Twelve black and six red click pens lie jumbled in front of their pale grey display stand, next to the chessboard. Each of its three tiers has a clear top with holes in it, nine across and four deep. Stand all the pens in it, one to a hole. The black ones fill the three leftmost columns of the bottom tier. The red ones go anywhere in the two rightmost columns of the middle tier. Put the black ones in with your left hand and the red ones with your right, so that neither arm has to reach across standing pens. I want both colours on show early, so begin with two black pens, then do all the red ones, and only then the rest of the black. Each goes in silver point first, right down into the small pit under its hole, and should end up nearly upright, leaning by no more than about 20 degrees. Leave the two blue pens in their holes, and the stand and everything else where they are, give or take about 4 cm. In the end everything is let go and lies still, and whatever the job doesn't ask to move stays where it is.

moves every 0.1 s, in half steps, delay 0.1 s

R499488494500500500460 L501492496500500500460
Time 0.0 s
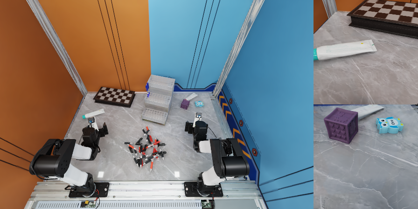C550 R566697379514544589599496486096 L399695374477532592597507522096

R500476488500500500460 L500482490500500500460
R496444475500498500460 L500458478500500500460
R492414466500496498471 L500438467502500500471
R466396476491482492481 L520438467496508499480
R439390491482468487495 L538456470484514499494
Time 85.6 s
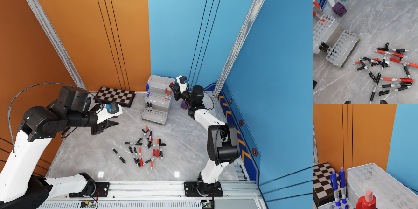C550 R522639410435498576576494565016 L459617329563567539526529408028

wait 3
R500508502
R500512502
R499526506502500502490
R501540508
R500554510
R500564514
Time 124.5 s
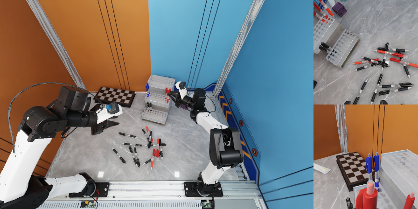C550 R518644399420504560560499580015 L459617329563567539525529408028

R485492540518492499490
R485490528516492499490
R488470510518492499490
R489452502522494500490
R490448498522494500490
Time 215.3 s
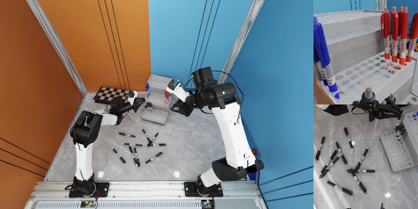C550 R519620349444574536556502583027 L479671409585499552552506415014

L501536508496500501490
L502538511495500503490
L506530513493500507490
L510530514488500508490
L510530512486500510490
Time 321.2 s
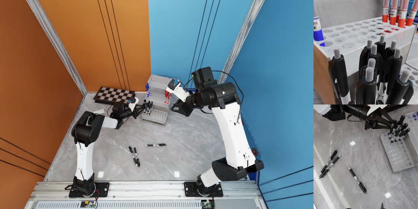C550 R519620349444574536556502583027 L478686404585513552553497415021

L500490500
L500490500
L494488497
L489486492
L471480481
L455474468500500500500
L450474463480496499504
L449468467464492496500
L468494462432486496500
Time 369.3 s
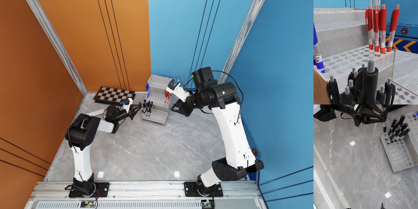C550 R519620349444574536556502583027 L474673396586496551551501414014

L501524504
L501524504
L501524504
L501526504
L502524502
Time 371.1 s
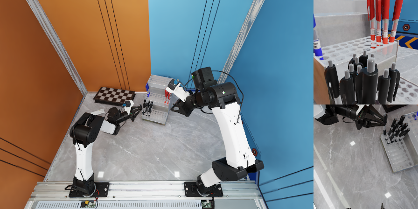C550 R519620349444574536556502583027 L474680397585497552552501415014

L510526512488500512490
L510532514483500515490
L510538512483500517490
L508536510485500514490
L507532505490500512490
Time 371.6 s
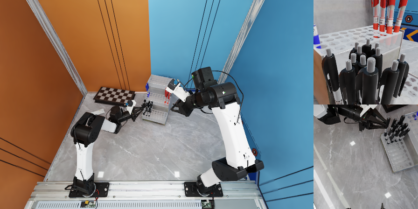C550 R519620349444574536556502583027 L476684399585505552552497415014

L504526503492500509490
L502524500495500507490
L502518500497500506490
L502514500
L502514498
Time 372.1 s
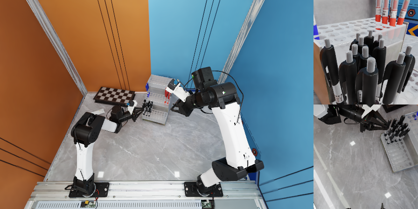C550 R519620349444574536556502583027 L476687400585509553553497415014

L502514498
L502514498
L502512498
L500508500
hold
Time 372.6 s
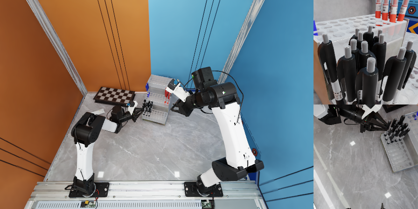C550 R519620349444574536556502583027 L476688400585510552553497415014

hold
hold
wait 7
L500502498498500500514
L500502498498500500506
hold
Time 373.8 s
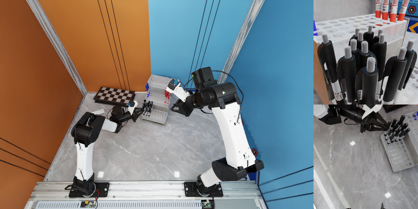C550 R519620349444574536556502583027 L476688400585511552553497415019

L500496500
L500490500
L500490500
L500490500
L496490497
L491488494
L474482483
L462474473
L444450462
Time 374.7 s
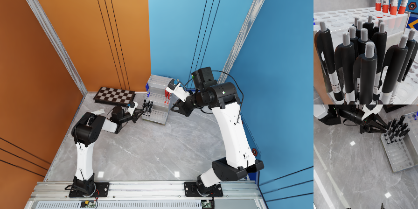C550 R519620349444574536556502583027 L475691398584514552553494415020

L436416460511502498500
L442392458513504498500
L453390455511506498500
L471418458504506499500
L478448464
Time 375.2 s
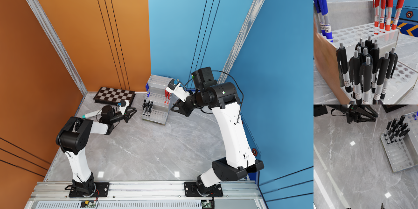C550 R519620349444574536556502583027 L465677392584510554554497416020

L488478476496504501500
L491494482493504503500
L492496486
L494492489
L493486491
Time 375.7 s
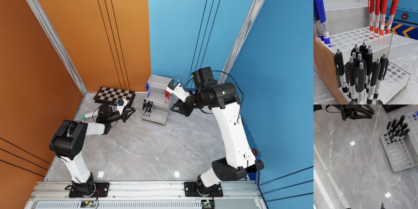C550 R519620349444574536556502583027 L463674390585512552553495415020

L493482491
L493484491
L497490493
hold
L500506500
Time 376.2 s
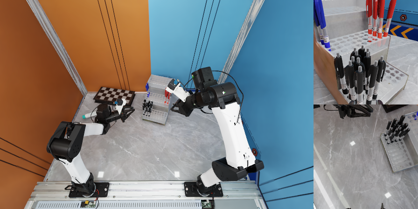C550 R519620349444574536556502583027 L463672389585511552552497415020

L500504500
hold
hold
hold
hold
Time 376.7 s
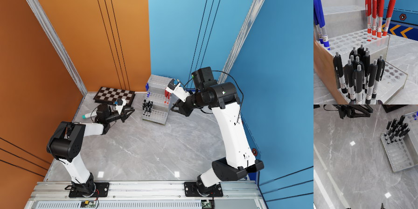C550 R519620349444574536556502583027 L463672388585511551552497415020

hold
hold
hold
hold
hold
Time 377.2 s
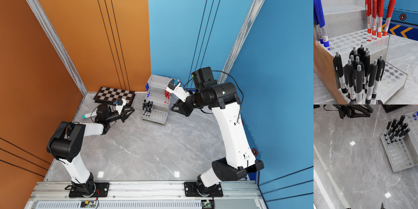C550 R519620349444574536556502583027 L463672388585511551552497415020

hold
hold
hold
hold
hold
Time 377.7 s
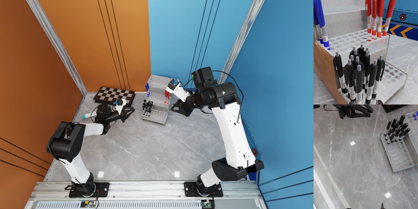C550 R519620349444574536556502583027 L463672388585511551552497415020

done
